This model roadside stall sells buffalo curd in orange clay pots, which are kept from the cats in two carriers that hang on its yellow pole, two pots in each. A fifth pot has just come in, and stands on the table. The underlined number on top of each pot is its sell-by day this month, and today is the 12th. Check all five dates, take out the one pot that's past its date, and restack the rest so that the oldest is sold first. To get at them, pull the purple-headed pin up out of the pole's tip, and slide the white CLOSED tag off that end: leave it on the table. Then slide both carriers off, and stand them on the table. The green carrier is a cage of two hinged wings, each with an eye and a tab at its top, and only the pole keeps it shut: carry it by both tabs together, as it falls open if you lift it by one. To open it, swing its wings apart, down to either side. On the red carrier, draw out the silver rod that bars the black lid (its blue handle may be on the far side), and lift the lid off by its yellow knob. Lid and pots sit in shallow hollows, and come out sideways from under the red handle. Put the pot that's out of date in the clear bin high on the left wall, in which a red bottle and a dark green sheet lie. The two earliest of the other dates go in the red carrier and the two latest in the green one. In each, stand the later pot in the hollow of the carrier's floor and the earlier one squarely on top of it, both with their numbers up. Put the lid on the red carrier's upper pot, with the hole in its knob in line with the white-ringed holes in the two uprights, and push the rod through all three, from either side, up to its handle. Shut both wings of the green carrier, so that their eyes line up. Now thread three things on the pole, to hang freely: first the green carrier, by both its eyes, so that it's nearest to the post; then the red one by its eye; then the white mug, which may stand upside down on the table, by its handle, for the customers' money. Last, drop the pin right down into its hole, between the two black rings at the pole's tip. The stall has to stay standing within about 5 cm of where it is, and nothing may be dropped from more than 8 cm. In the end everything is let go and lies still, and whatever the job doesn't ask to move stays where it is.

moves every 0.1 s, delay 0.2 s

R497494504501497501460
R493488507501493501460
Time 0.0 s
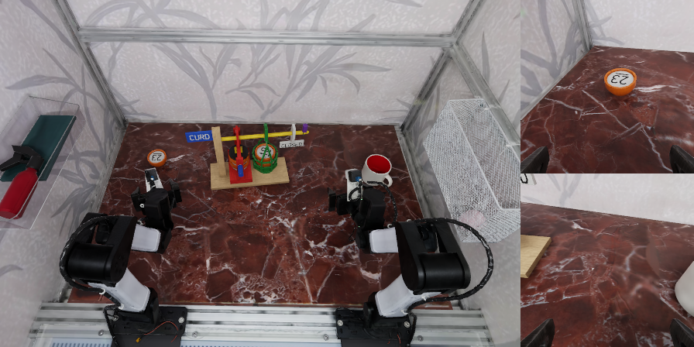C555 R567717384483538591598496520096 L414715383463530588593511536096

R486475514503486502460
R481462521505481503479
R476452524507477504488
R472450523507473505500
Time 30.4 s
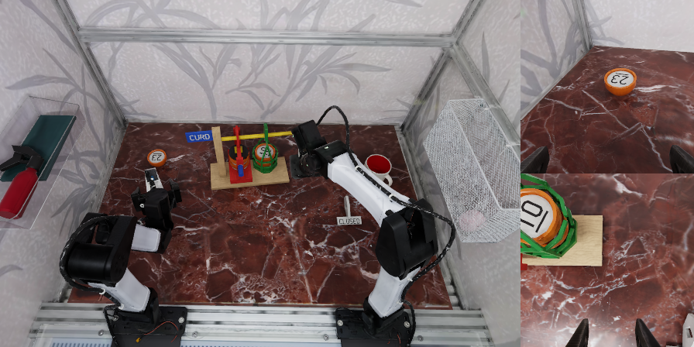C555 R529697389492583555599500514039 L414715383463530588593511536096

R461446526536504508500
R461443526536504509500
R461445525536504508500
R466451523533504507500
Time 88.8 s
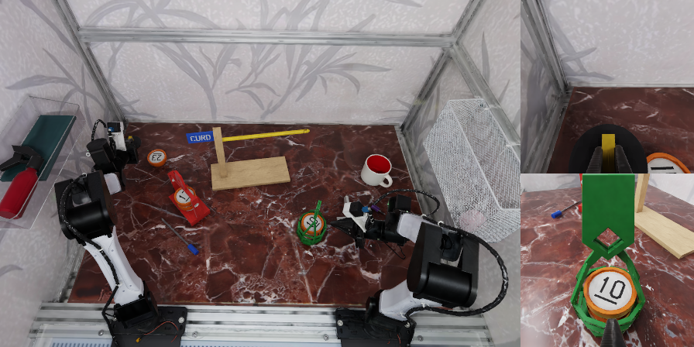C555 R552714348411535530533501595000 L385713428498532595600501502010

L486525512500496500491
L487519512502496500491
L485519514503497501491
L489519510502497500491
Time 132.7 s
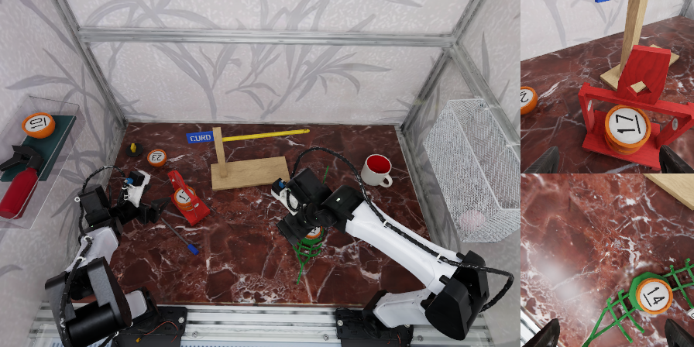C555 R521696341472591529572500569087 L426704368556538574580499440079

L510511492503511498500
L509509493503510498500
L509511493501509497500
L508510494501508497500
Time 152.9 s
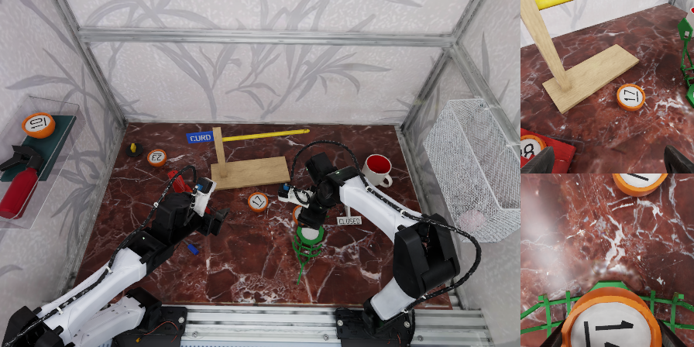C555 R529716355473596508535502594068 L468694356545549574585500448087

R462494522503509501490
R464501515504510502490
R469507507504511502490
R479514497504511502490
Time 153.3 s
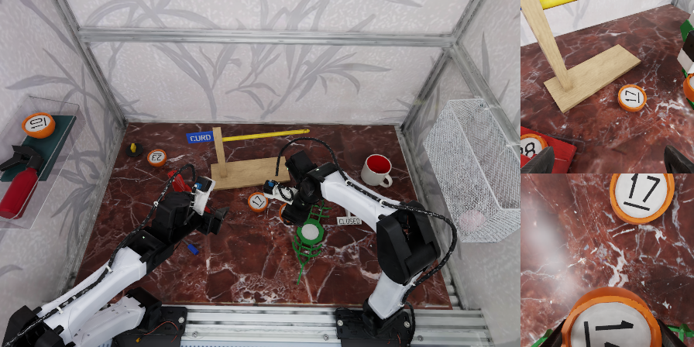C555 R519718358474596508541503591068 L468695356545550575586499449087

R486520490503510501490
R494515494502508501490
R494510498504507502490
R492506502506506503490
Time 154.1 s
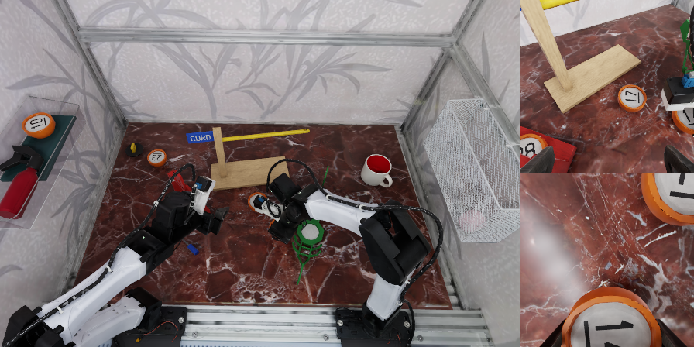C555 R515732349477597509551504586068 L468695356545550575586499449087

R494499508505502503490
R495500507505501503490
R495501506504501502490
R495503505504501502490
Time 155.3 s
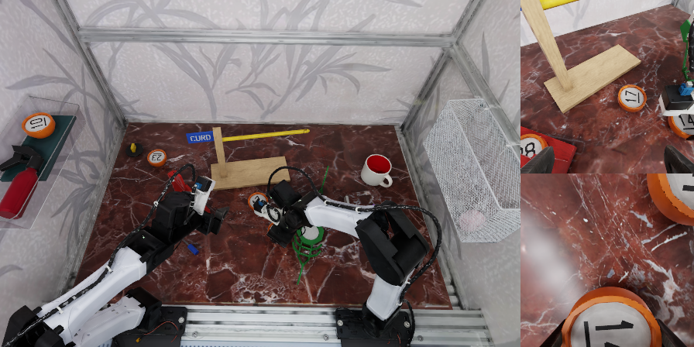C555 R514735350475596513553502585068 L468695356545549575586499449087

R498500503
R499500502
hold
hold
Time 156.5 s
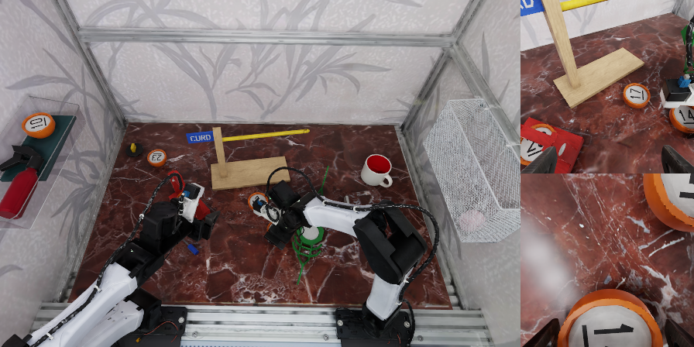C555 R513736351475596515553501585087 L459695350544544578587500451083

R500497500 L470543497497512501500
R502491499 L478536502501517499500
R504484498 L486527509504522497500
R505477497 L489521514508524496500
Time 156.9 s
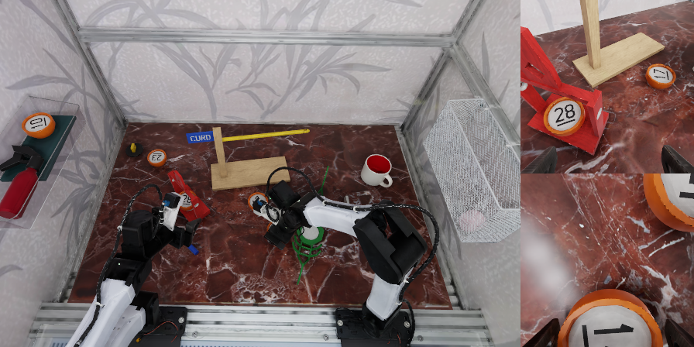C555 R513736351475596515553501585087 L444706351542547578588500453083

R503477499 L498511509509521497500
R503471500 L497504511513520497500
R505471499 L494497514516519498500
R506470498 L486501517513516497500
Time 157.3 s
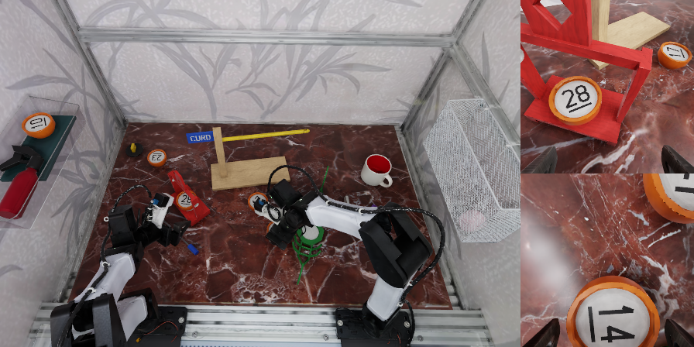C555 R514732350476596514553501585087 L439716356554547570581495441083

R506471498 L488504514511514498500
R505479498 L497497506511512499500
R504486499 L499496503510511499500
R504491500 L499500501507509497500
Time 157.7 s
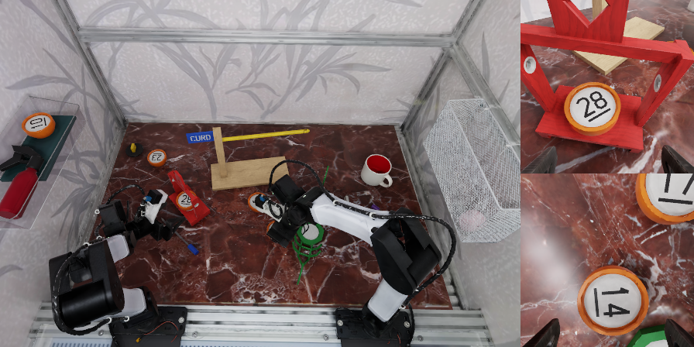C555 R515725349475596515553501585087 L433719363561542568575498434083

R502492501 L497504501504508496500
R501491502 L498505500502507496500
R501491503 L500503499502506497500
R500492503 L500503497502506496500
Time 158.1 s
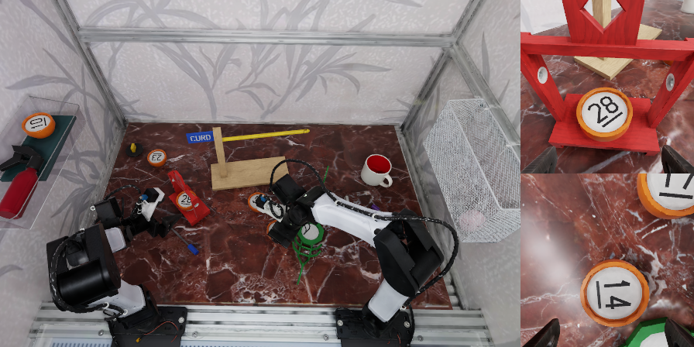C555 R516725348476596513553501585087 L430720366564538567571501430083

R499493502 L501505495500506495500
R499497501 L500506495499505495500
L503505494499505495500
L505504492498504495500
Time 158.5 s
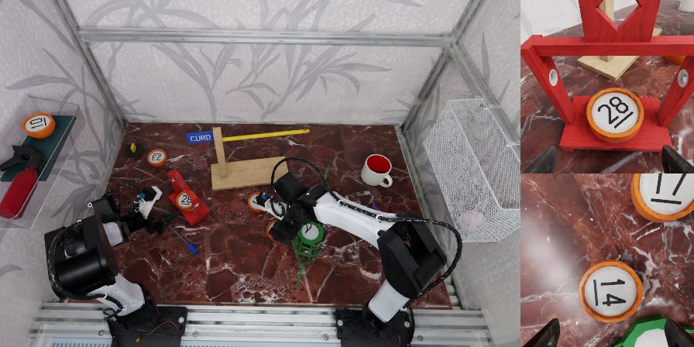C555 R516722349475596515553500585087 L428720368566536566569504428083

L506504490498503495500
L506503490497503494500
L506503490497503494500
L506503490497503494500
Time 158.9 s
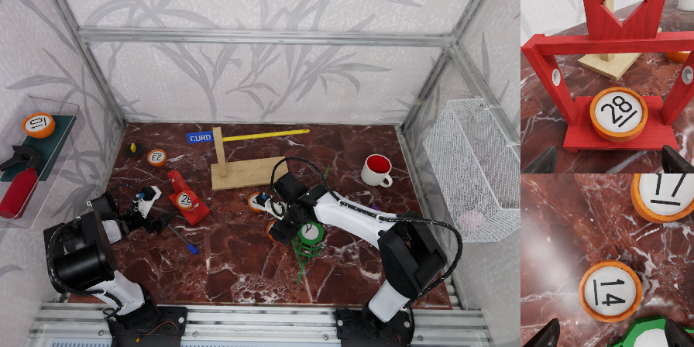C555 R516722349475596515553500585087 L428721369567536565568505427083

L505503492497502495500
L504502494498501497500
L503502496
L502502497
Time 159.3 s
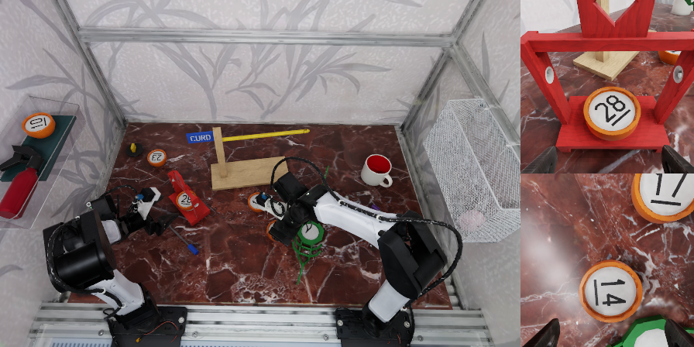C555 R516722349475596515553501585087 L429721367569534563567501426083

L501502497
L501502498
hold
hold
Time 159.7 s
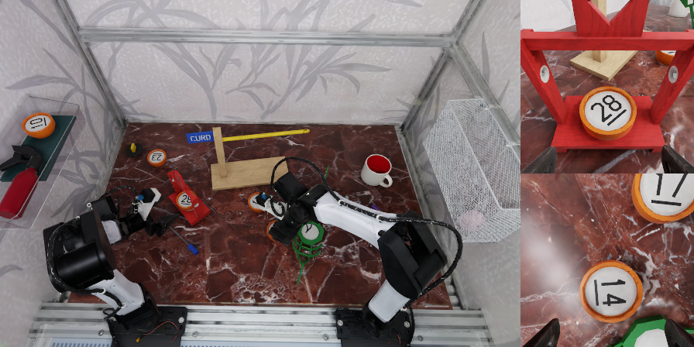C555 R516722349475596515553501585087 L429721366570534563567500426083

hold
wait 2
L505502507
L510504512
L516507518
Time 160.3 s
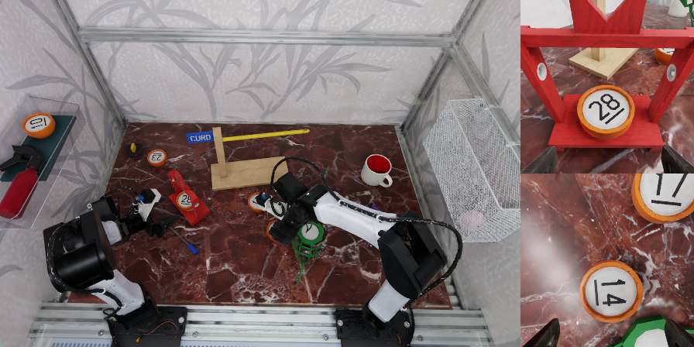C555 R516722349475596515553501585087 L429721366570534563567500426083

L518509521
L514508522
L506504519501497501500
L504503517502496501500
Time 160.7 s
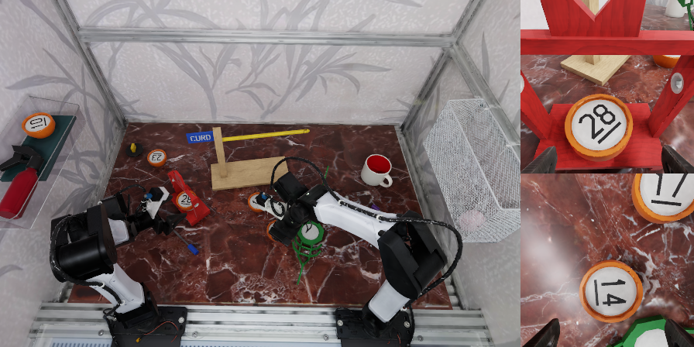C555 R516722349475596515553501585087 L436724370572534561565499424083

L504503516502497501500
L506504515501498502500
L505503512
L502503512501497502500
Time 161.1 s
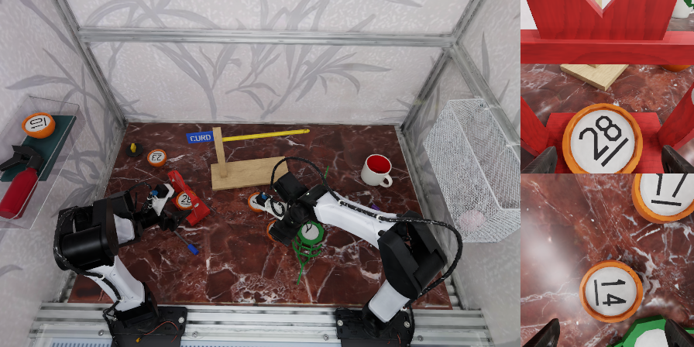C555 R516722349475596515553501585087 L438726373572533561565498424083

L501504512502497502500
L502507512501498502500
L502507511
L501503510
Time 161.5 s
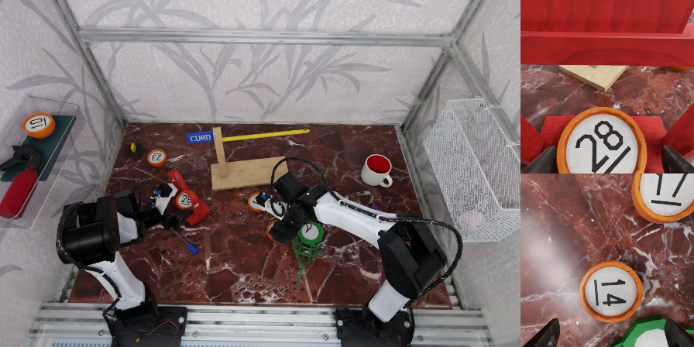C555 R516722349475596515553501585087 L439727374571534562566498425083

L499500510502498502500
L499498509503498502500
L499498509502498501500
L499499508
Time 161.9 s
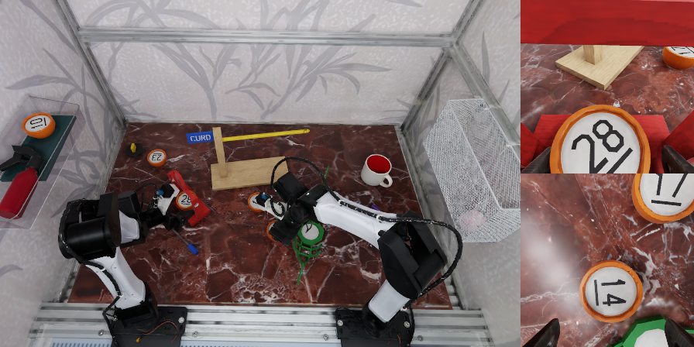C555 R516722349475596515553501585087 L440728374571534562566499425083

L500500507
L500499506
L499499505
L499499503
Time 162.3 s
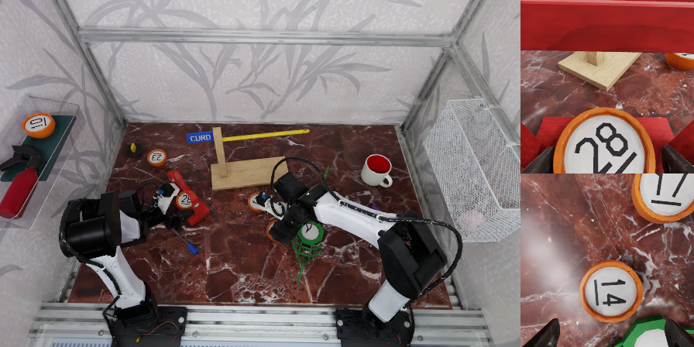C555 R516722349475596515553501585087 L440728376570534563567499426083

hold
hold
hold
hold
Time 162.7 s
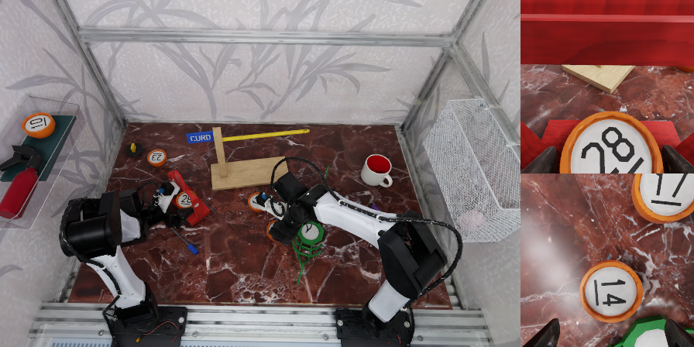C555 R516722349475596515553501585087 L440728376569534564568500426083

L500500499500501500475
L500500499500501500475
L500500499500501500487
L500500500500500500491
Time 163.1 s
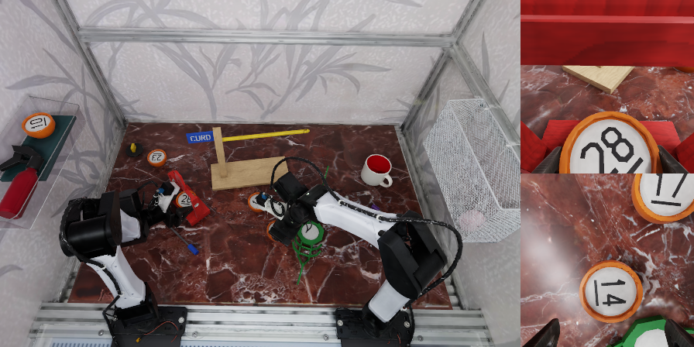C555 R516722349474596515553501585087 L440728376570534563567500426068

L500500500500500500491
L500500500500500500490
L500495499
L500489499
L500481499
L500474500
L499476502
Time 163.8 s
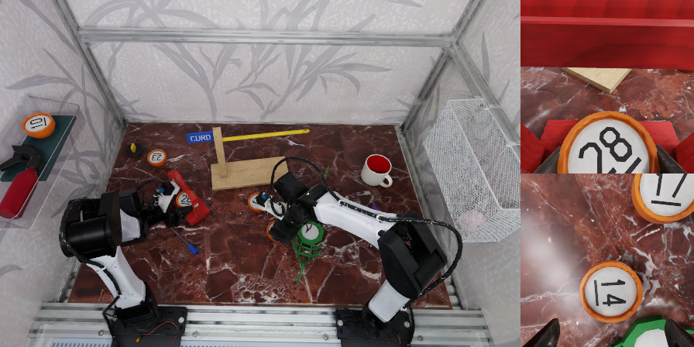C555 R516722349474596515553501585087 L440728376570535563567498426068

L499484502
L492493492
L484494484
L475491476
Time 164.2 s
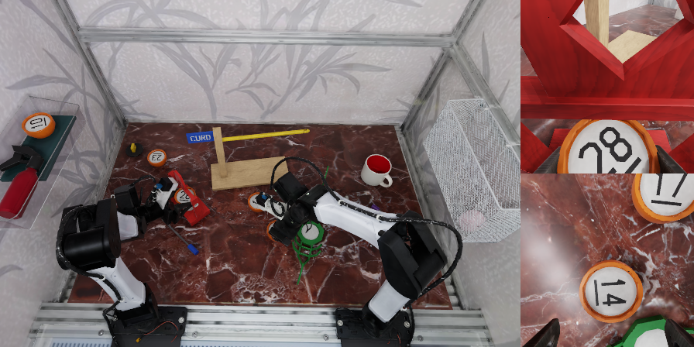C555 R516722349475596515553501585087 L440723376570535563567498426068

L472490468503502500490
L476492464502504500490
L495492457501511499490
L511489452501516498490
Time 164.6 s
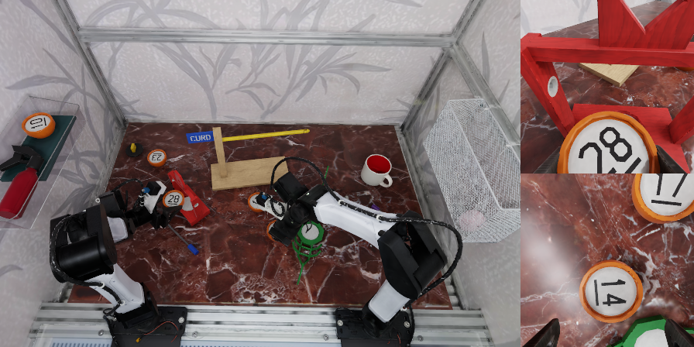C555 R516723349475596515553501585087 L428722370566536566571500429068

L518486458503517497490
L528485460503518496490
L535485461502519496490
L540483461502520495490
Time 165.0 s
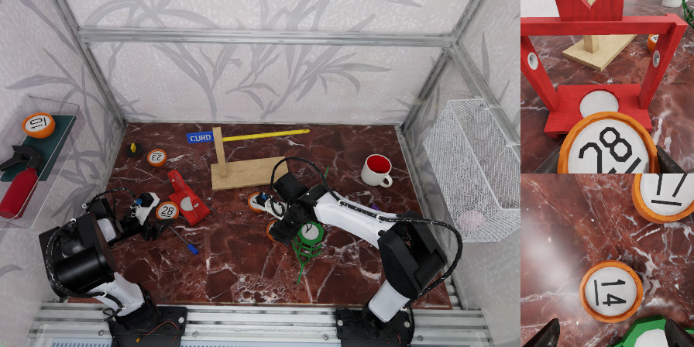C555 R516723349475596515553501585087 L429722359573539556561500421068

L543482463502521495490
L544484463502520494490
L543485464501519494490
L543489465501518494490
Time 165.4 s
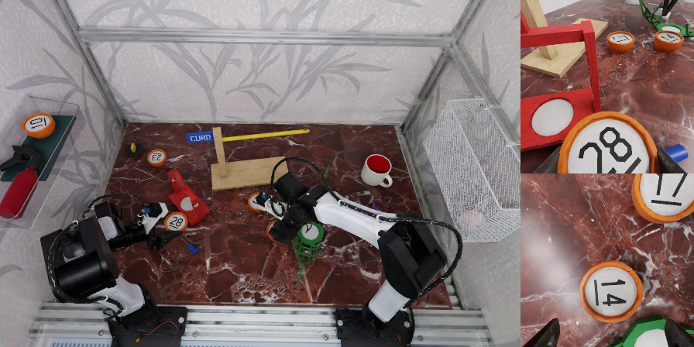C555 R516723349475596515553501585087 L440720350583539540544501410068

L544495465500517494490
L545499465499517494490
L531497476499511494490
L529498481500510494490
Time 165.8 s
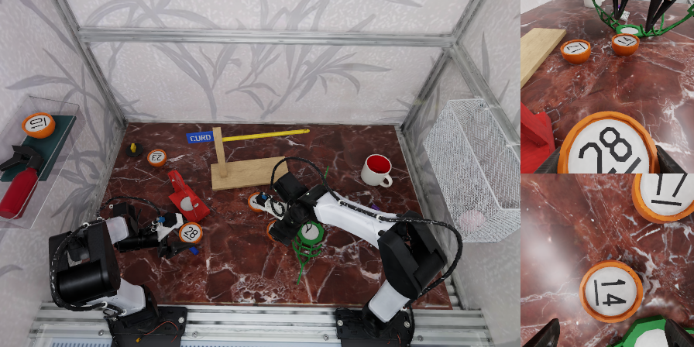C555 R516723349475596515553501585087 L453721340589539522524502403068

L531499481499510494490
L540501475499514494490
L529498482498509494490
L527498485499509494490
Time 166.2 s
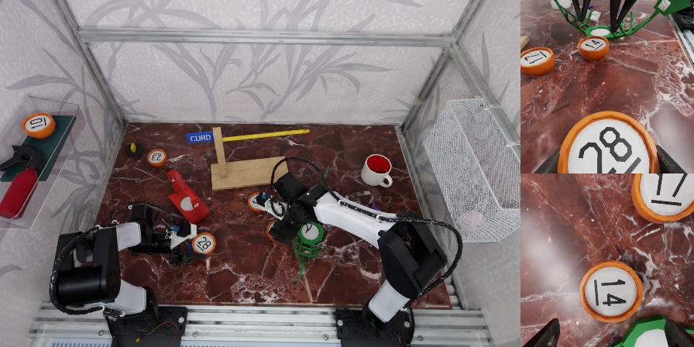C555 R516723349475596515553501585087 L463723333592539508508502400068

L530499485499510494490
L538501477498514495490
L528500482497509495490
L526501485497508496490
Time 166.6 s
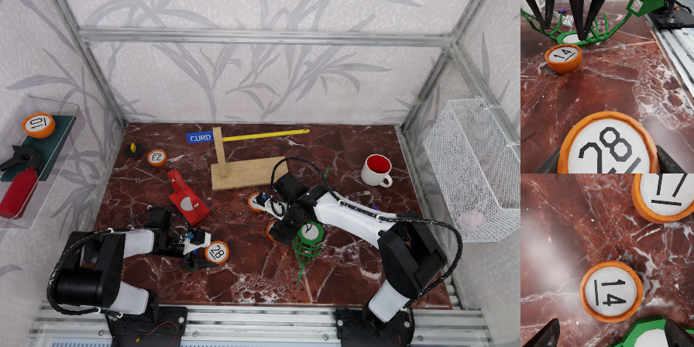C555 R516723349475596515553501585087 L473725326592538495494502400068

L526502487498508496490
L529504483498511497490
L525504485498509498490
L516501492499505498490
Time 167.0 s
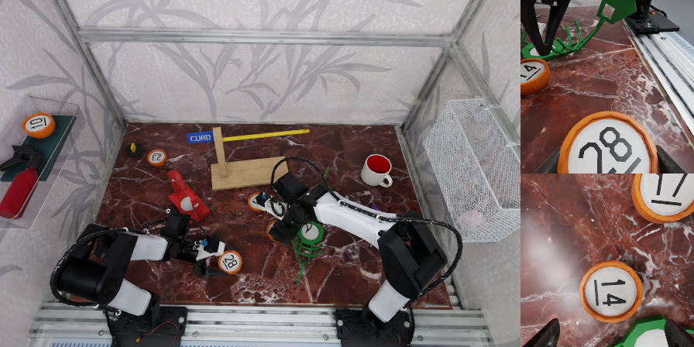C555 R516723349475596515553501585087 L482727321592536483482500402068

L510504496
L507507497499501498490
L506510495
L505509494499502499490
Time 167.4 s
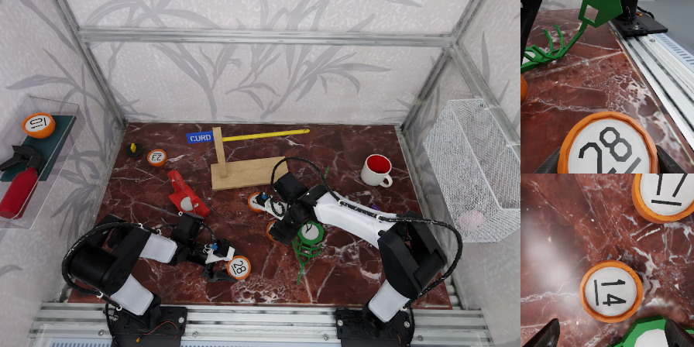C555 R516723349475596515553501585087 L486729319591535479477500403068

L504506496
L504505496
L504505496501502499490
L503506495
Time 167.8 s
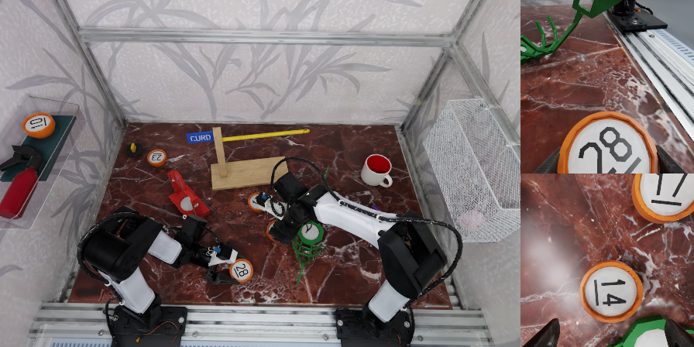C555 R516723349475596515553501585087 L488732318591535477476499403068

L502503496
L500502496
L499502496
L499502496
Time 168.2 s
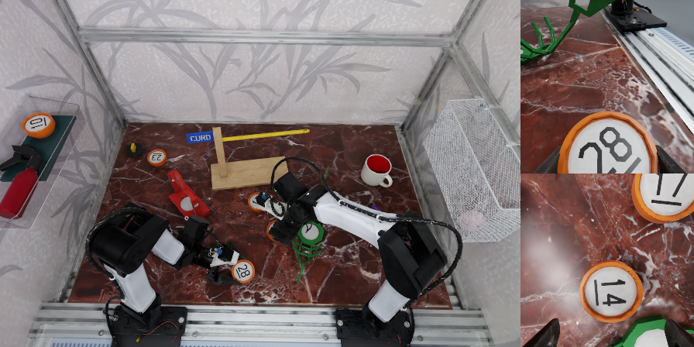C555 R516723349475596515553501585087 L489733318591534476474501403068

L499502496
L499502496
L499502496
L499502496
L499502496
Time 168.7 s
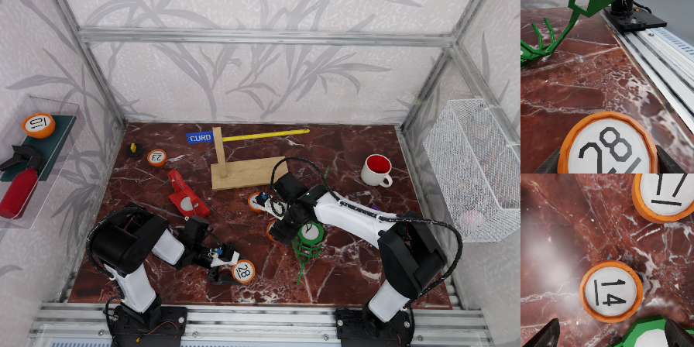C555 R516723349475596515553501585087 L489733318591534476474502403068

L499502497
L499502497
L499502498
L499502498
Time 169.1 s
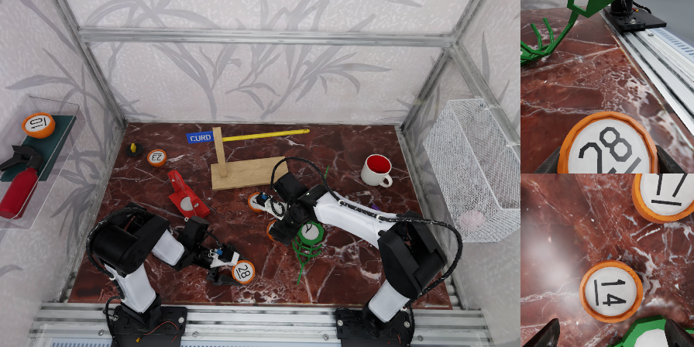C555 R516723349475596515553501585087 L489733318591534476474501403068

L498502498
L499502498
L499502498
L499502498
L499502498
L499502498
L499501499
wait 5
L499501500499500500521
L499501500499500500521
L500500501501500499514
L503494507505500497500
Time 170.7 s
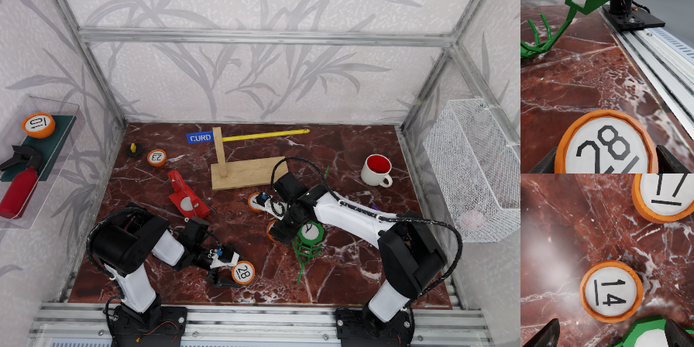C555 R516723349475596515553501585087 L488735315590536474474495403087

L504493508506500496500
L504493507505500496500
L504493506504500497500
L503494504503501498500
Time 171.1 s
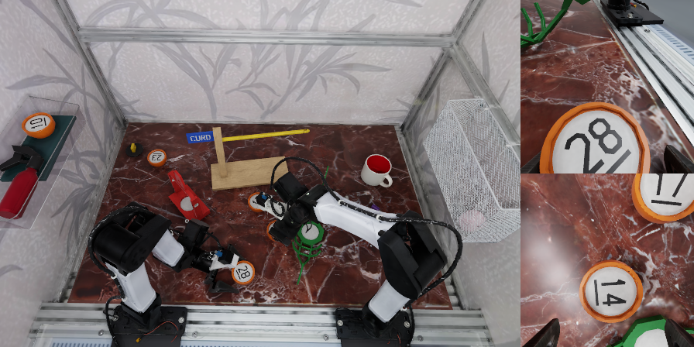C555 R516723349475596515553501585087 L488735316590536475474497403087

L502496503
L502496503
L498488501
L494479500
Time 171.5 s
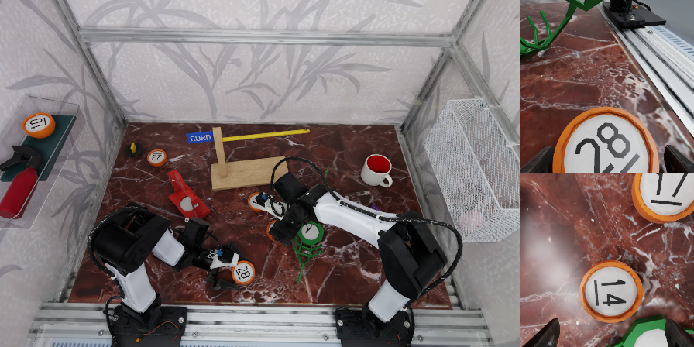C555 R516723349475596515553501585087 L489734317590535476474500403087

L490467501499499499500
L486463500497498500500
L486469496494498502500
L484471497491492503500
